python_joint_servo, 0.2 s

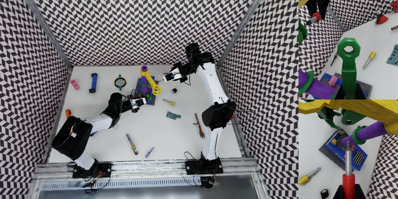R joints 10 121 130 -79 -39 -108, 434 -116 254, 15 66 -73, 77 39 51, 15. L joints -27 96 41 43 34 41, 352 16 166, 46 -87 -19, -79 -30 -53, 14. Camera -92 19 943, 49 -3 -87, -3 -100 2
right.servo_j([0.178, 2.103, 2.275, -1.378, -0.686, -1.892])
right.gripper.move(0.015)
left.servo_j([-0.472, 1.678, 0.710, 0.742, 0.589, 0.713])
left.gripper.move(0.014)

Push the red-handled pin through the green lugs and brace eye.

right.gripper.move(0.000)
left.servo_j([-0.496, 1.773, 0.809, 0.901, 0.582, 0.709])
left.gripper.move(0.000)
